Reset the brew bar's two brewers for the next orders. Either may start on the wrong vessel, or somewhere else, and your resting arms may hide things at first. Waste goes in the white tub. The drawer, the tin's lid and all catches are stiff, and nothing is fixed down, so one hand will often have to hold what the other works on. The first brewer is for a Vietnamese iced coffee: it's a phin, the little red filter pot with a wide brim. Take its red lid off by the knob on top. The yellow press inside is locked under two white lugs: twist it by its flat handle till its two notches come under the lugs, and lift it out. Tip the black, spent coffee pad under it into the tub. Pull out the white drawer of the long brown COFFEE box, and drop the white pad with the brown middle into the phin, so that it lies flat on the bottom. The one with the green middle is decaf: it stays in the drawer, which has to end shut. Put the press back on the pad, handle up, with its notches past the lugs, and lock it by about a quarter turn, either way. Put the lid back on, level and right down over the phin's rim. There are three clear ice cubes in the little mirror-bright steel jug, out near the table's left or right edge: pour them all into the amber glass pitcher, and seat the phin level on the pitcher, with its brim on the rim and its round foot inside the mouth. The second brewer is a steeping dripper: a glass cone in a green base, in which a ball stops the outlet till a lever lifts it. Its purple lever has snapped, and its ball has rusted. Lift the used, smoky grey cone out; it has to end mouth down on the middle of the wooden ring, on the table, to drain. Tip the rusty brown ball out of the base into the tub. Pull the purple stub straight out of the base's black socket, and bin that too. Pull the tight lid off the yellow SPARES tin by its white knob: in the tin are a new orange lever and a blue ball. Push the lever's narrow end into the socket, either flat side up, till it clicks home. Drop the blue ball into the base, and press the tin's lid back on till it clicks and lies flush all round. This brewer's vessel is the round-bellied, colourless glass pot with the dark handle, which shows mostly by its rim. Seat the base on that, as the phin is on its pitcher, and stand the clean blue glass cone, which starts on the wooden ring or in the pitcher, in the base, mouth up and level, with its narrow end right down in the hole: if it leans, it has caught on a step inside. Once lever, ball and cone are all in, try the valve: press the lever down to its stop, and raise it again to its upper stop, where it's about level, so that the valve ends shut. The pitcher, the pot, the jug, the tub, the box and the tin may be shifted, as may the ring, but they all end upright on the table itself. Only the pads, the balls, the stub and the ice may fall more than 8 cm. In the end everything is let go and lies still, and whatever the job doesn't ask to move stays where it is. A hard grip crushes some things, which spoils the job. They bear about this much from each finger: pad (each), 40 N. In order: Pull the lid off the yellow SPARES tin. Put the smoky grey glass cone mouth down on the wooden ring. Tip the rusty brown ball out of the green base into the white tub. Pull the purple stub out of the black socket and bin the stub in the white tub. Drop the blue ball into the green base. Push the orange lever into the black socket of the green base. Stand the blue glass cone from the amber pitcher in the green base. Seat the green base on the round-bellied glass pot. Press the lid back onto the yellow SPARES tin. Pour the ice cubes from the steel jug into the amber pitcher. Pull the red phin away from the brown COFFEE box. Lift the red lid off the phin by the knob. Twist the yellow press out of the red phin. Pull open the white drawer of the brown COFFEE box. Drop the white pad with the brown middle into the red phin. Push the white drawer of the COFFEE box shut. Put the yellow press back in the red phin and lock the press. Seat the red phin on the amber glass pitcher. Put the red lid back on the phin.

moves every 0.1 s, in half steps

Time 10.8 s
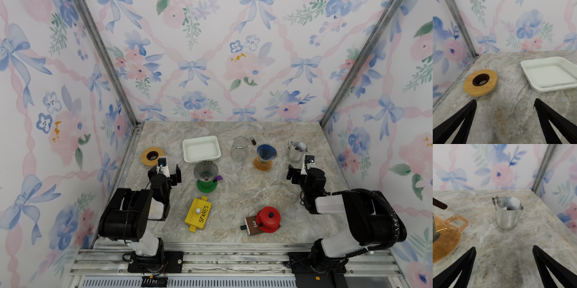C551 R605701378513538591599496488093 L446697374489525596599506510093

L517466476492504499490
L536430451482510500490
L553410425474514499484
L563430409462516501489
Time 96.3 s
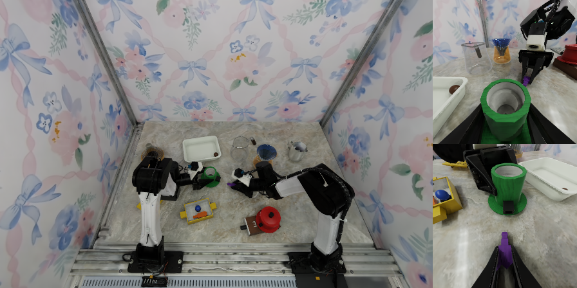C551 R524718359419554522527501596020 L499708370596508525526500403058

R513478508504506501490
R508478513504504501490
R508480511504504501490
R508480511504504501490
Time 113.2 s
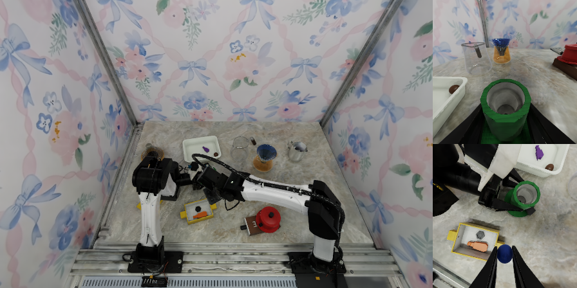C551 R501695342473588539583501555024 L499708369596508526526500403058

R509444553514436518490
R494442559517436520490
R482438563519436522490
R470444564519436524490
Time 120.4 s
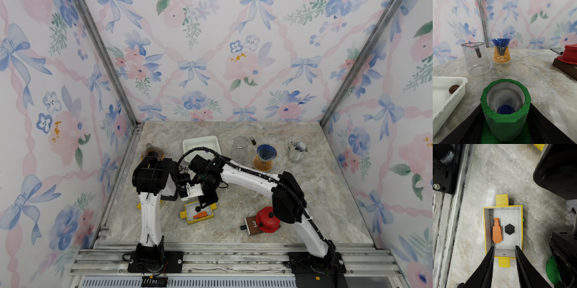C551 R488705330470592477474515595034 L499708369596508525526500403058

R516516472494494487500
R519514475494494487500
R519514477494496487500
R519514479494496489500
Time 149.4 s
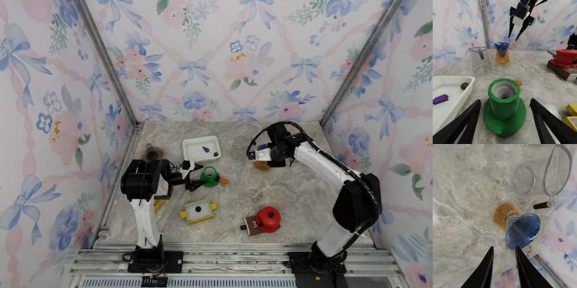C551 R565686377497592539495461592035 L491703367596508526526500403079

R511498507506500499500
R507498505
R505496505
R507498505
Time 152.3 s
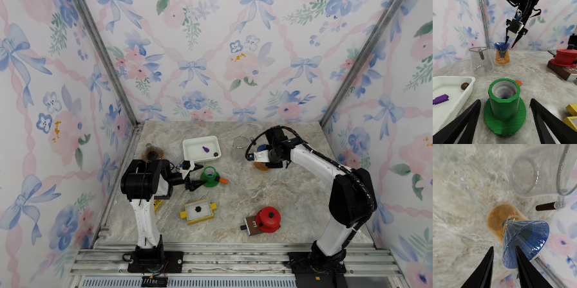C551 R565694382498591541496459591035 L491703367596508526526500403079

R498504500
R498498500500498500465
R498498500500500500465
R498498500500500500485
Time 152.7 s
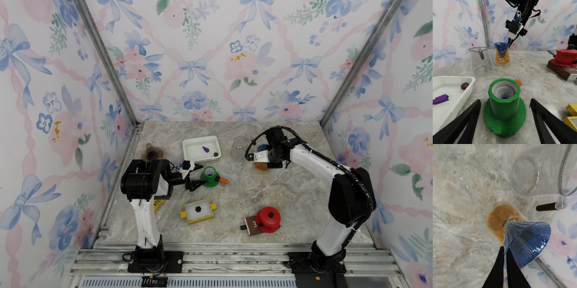C551 R565695382498591541496458591005 L491703367596508526526500403079

hold
hold
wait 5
R502480498 L478488485500496500500
R502460500 L456474471500490500500
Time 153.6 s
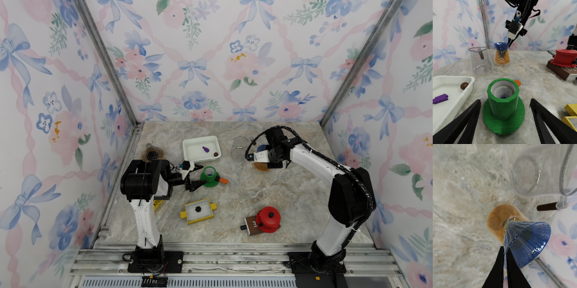C551 R566694382499592540495460591005 L490702366596508527527500404079

R500452500 L449468466500490500500
R499440504 L436470474500486500500
R498434502 L430482475498486500500
R500444500 L445496477494492499500
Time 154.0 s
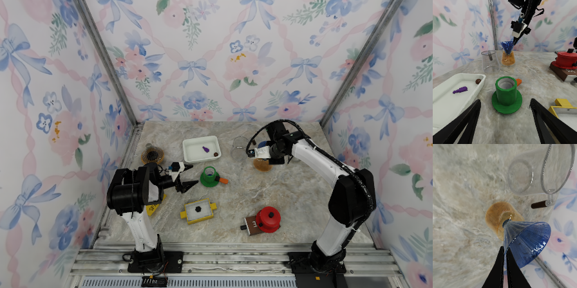C551 R565686382499592540495460592005 L479696363592508538538503408079

R498440500 L446500501494490497500
R499438496 L449504525494490497500
R500444498 L459504526494492497500
R483448496504496503496 L462504549494490497500
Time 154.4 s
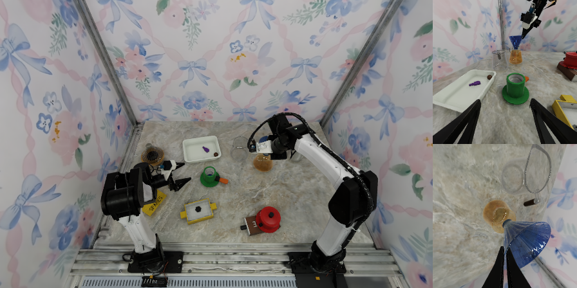C551 R565678382498592540495460591005 L471694366589508545545504411079

R468456486504494501496 L470508562493490495500
R462456485504492503496 L472510566491490495500
R439458482509488505496 L489510540491498505500
R426464477509486505496 L509508509490506513500
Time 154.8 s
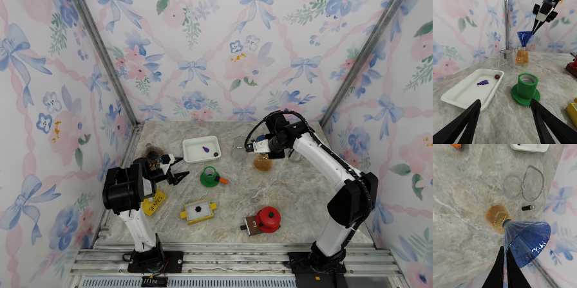C551 R559674379496592540491460591005 L468695374588509547547503412079

R416466475509484507496 L524512487486514520500
R437468484509490507496 L522512483488512516500
R438474488511492507496 L529520476484516518500
R434482486511490507496 L532528470480518519500
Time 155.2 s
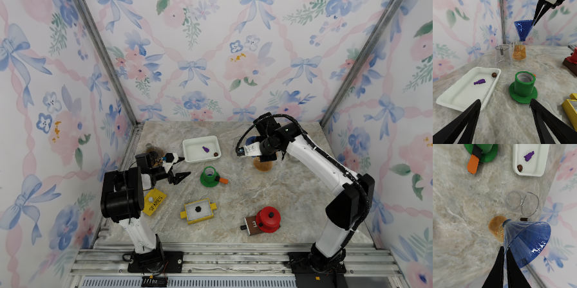C551 R549671374491591541484458590005 L471695372589519542542504410079

R419484482511488507496 L538522467481522523500
R426484487511488507496 L532514470486518518500
R424486492513490508496 L532514466484518520500
R425488496515490510496 L531514462484520520500
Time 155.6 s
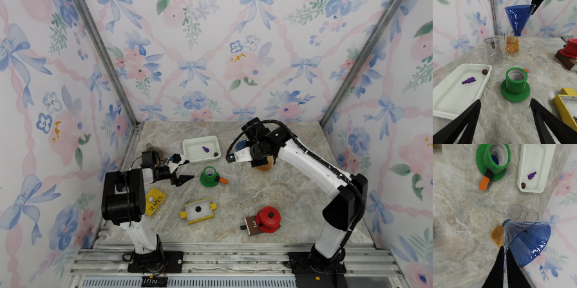C551 R538672369487591540476458588005 L476697369589530533534503406079

R412488493518488512496 L536510463485522524500
R423486496515490510496 L528504470488518518500
R421494496515490510496 L517504476489512511500
R419498498516490512496 L508504483491508505500
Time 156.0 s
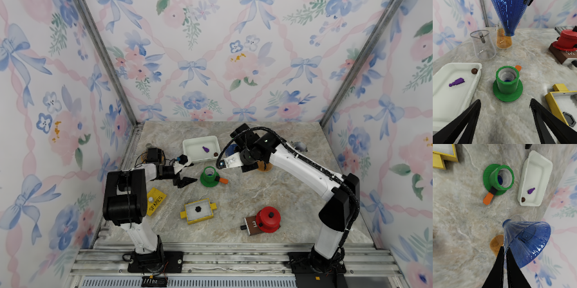C551 R527674365483590540470457585005 L480698366588539525526503404079

R408498494518488514496 L503500490492504503500
R421494498516490514496 L503496494496504501500
R425502498516490512496 L505494495
R432508501514492512496 L506492497
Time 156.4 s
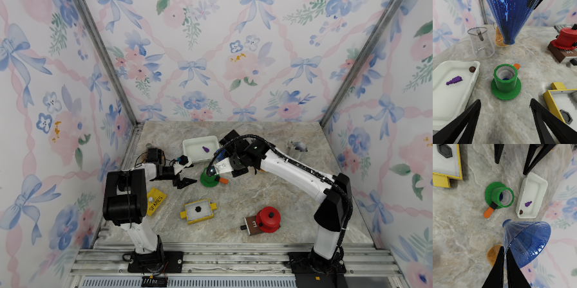C551 R516676362478588541465453581005 L479698365588541524526502403079

R431510499513492510496 L506492497
R435512496511492511496 L504496497
R448510501511494509496
R458506505511498511496
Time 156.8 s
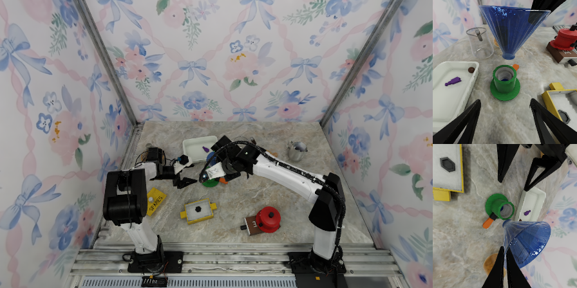C551 R509680360474587541461452578005 L480698365588541523525501403079

R467506506511498511496
R471508506511500509496
R471506506509500509496
R469504506509498509496
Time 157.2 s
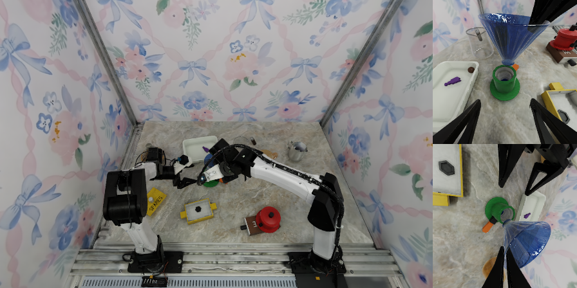C551 R506682359473587542460450577005 L480698365588541523525501403079

R471504506509498509496
R472506504509498509496
R474504503509498507496
R476500505509500507496
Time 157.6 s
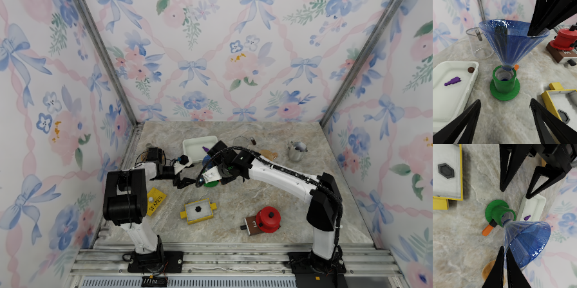C551 R505684359472586542460450577005 L480698365588541523525501403079

R481496507509500507496
R483492508509502507496
R485492508509502507496
R485492508509502507496
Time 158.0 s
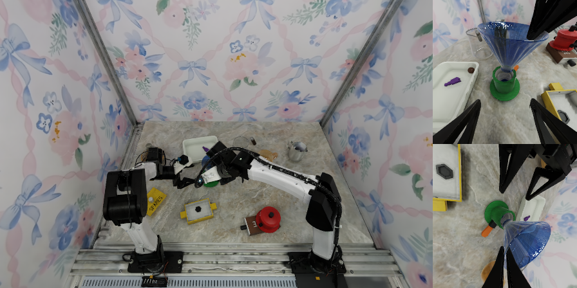C551 R504684359472586543460449576005 L480698365588541523525501403079

R487492506507500507496
R491492505505500505496
R495492505
R498492502
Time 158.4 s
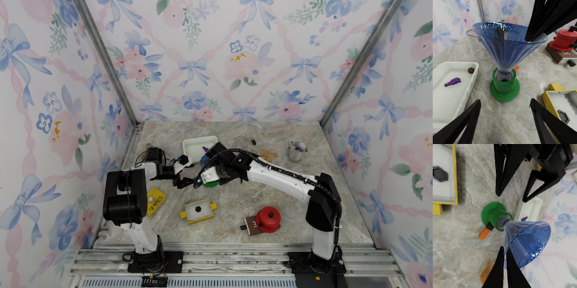C551 R502684360470584545461446575005 L480697365589541523525501403079

R500494502
R502496500
R502496500
R502496500
R502496500
R502496500
R502496500
R502496500
R502496500
hold
R502506500
R502516502
R503524504
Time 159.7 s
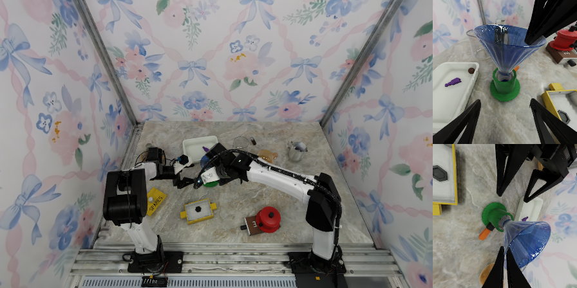C551 R503685359471585545461447575005 L480697365589541523525501403079

R499526506
R495524509501500506496
R493524509501500506496
R493516509
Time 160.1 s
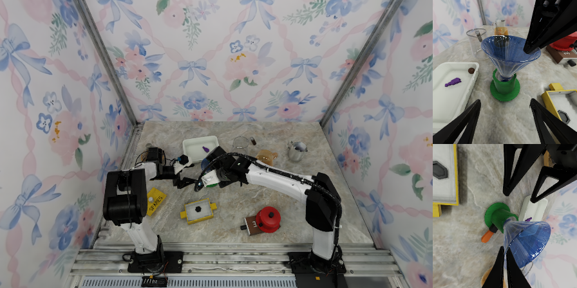C551 R503690359471585544461447575005 L480697365589541523525501403079

R493506509
R497504506
R500510502
R504512499
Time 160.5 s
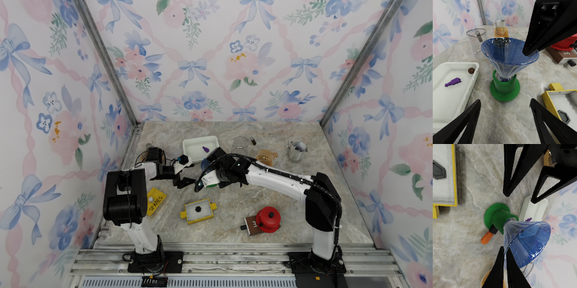C551 R503691359470584545461446575005 L480697365589541523525501403079

R506508499
R504500499
R506500497
R506500499
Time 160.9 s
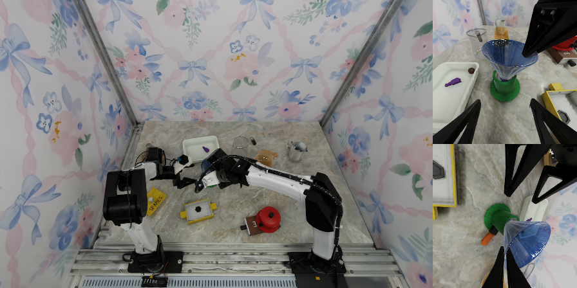C551 R503691359470584545462446575005 L480697365589541523525501403079

R506500497
R506502499
R504506499
R504506499
R502506500
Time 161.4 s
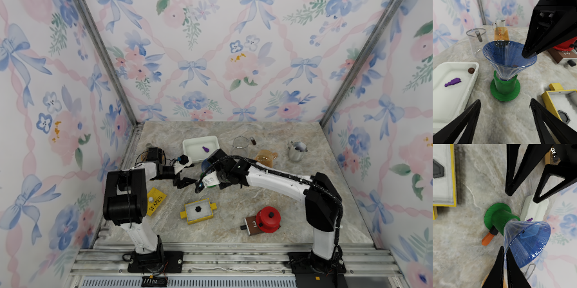C551 R503692359470584545462446575005 L480697365589541523525501403079

R502508500
R502508500
R502510500
R504510499
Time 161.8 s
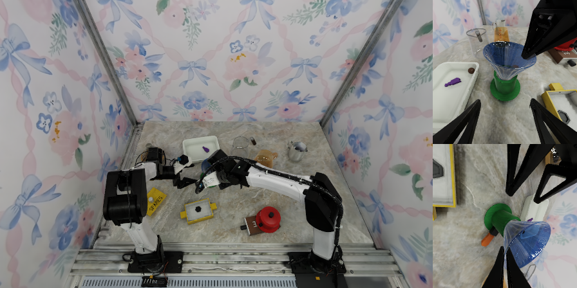C551 R503693360469583546462445574005 L480697365589541523525501403079

R504510499
R504510497
R504510499
R504510499
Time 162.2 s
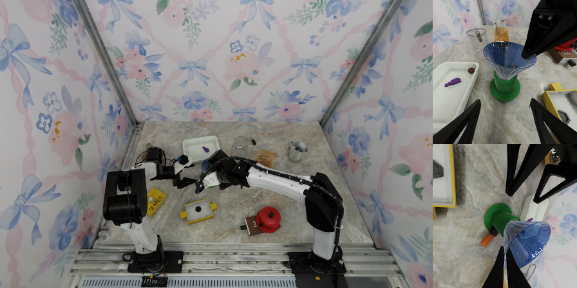C551 R503693359469583546462445574005 L480697365589541523525501403079

R504510499
R502510498
R502510498
R502510498
R502510498
R502510498
R502510498
R502508498
R502508498
R502508498
R502508498
R504508497497498496496
R507506495495498495496
R505504495495498495496
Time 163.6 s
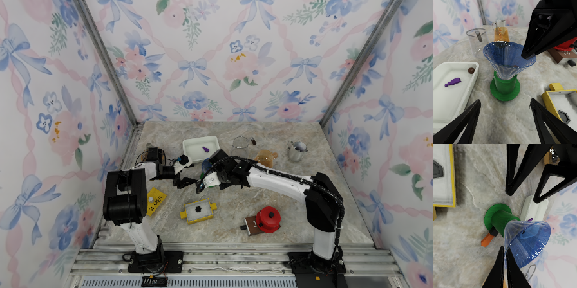C551 R503693360468583546462445574005 L480697365589541523525501403079

R505500495495500495496
R505502495495500493496
R507502495495500493496
R507502495495500491496
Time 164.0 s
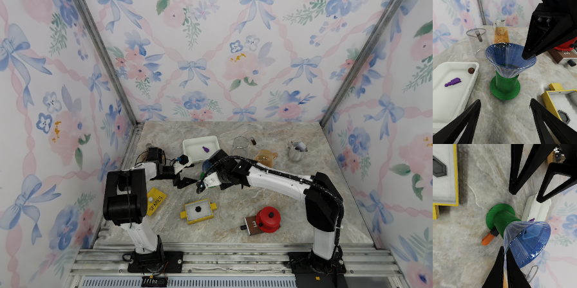C551 R504694359469584544462447575005 L480697365589541523524501403079

R504496497494500489496
R504494497492500487496
R504496497492500487496
R504494497492500489496
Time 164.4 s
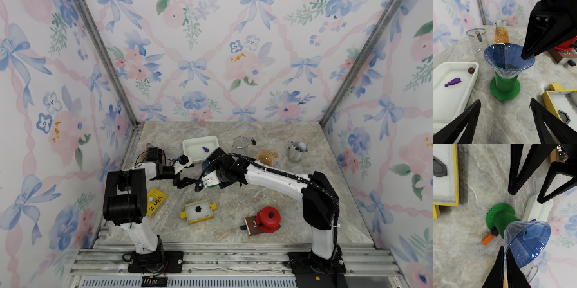C551 R503693360471586542460449577005 L480697365589541523524501403079

R502492498492500489496
R500492498495500491496
R500492500497500494496
R502492498
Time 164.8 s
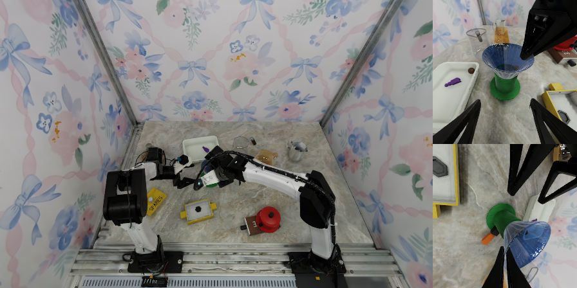C551 R503693360473587540459452578005 L480697365589541523524501403079

R502492498
R503494496
R505494495499500494496
R503496496497500492496
R503498496494500489496
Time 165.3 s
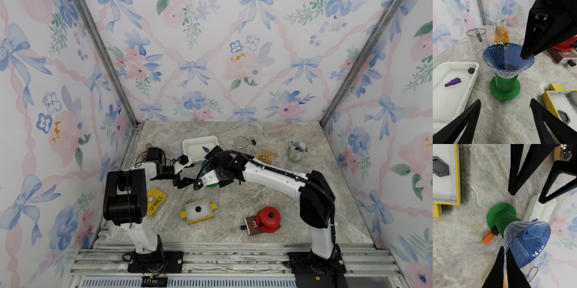C551 R503693360474588540459453578005 L480697365589541523524501403079

R502500498492500487496
R502502498492500487496
R502502498492500489496
R500502500495500491496
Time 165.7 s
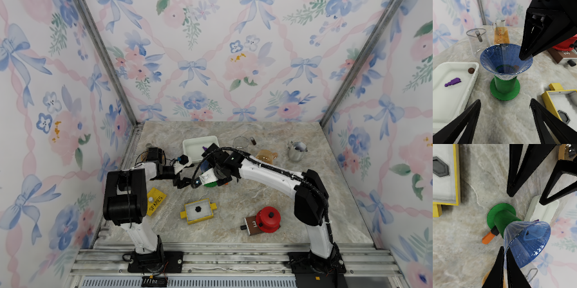C551 R502693361477590537457456579005 L480697365589541523524501403079

R500502500495500493496
R500500500497500494496
hold
R504500497
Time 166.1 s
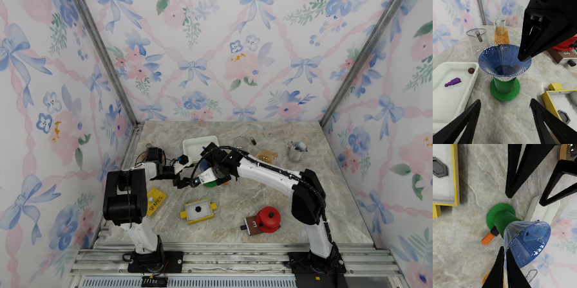C551 R502693361478590537457457579005 L480697365589541523524501403079

R504500497
R504500497
R504500497
R504498497
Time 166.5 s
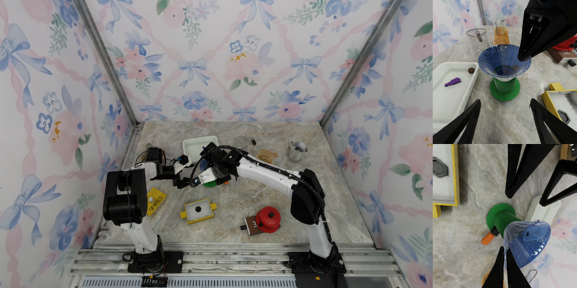C551 R502693361478591536457458580005 L480697365589541523524501403079

hold
hold
hold
hold
R500500500502500500518
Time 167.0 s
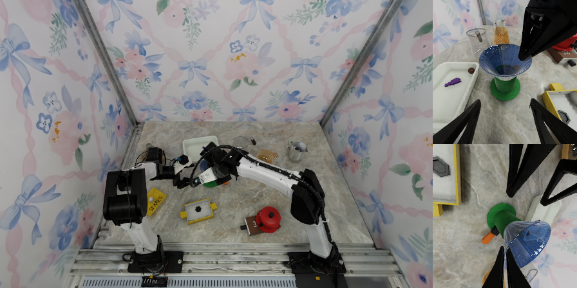C551 R502693361479591536456459580006 L480697365589541523524501403080

R500500500502500500518
R498500500500500500514
R495498505
R495496505
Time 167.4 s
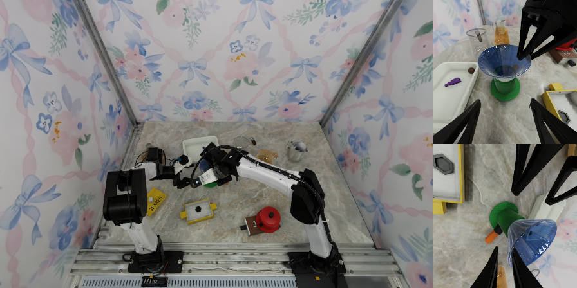C551 R503694360481592534455461580021 L480697365589541523524501403080

R493496505
R496478501
R499460496
R501446492 L510502499500486500500
R507438489 L518506498500472498500
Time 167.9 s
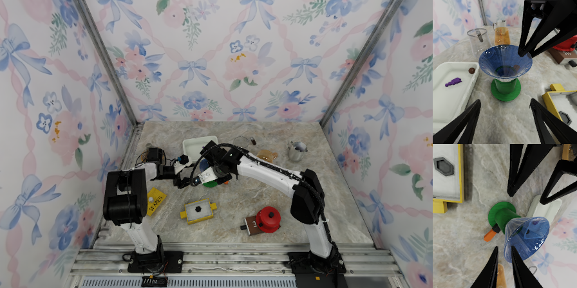C551 R503690360480592535456460580021 L481698364588540524526500404080

R523428475 L523506493500462500500
R538418463 L519496508504458501500
R543412458 L510484527508458503500
R543406458505500505500 L502484532510458503500
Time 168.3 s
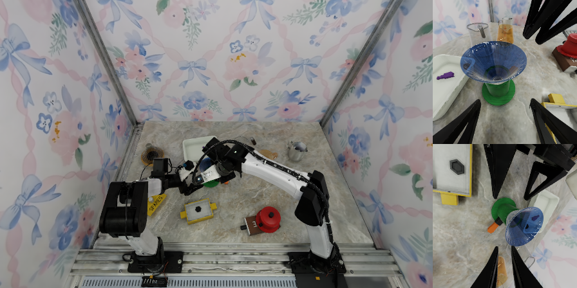C551 R506683357481592534455461581021 L486701360584541535540496408080

R539416461505500505500 L500488528508462503500
R536436463 L497488525508466501500
R532454468 L497486523510470501500
R528464470 L495486521510474501500
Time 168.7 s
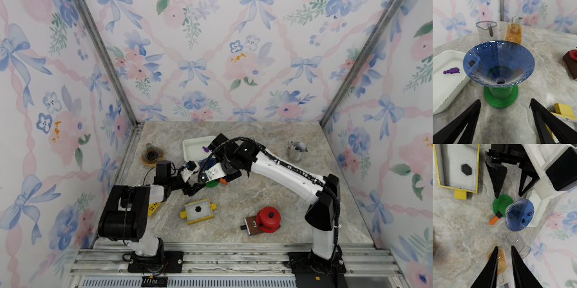C551 R510675354479591535456459580021 L487702361580542544550496414080

R525466473 L494484517510478503500
R523466475 L492482517510480503500
R518466480 L498484514510476503500
R514470482 L501488510510470503500
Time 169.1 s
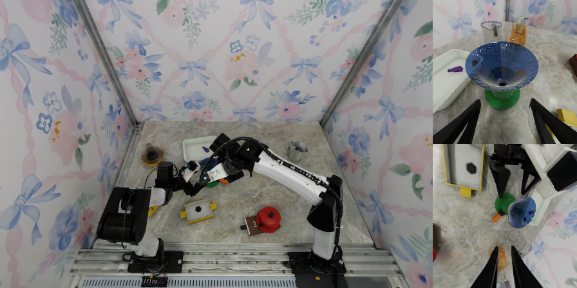C551 R512673353481592535455460580021 L488702361576542549555496417080

R510474485 L505490507510466501500
R510476487 L498486514510466501500
R508474487 L491478523512472500500
R508474487 L483474526514476500500
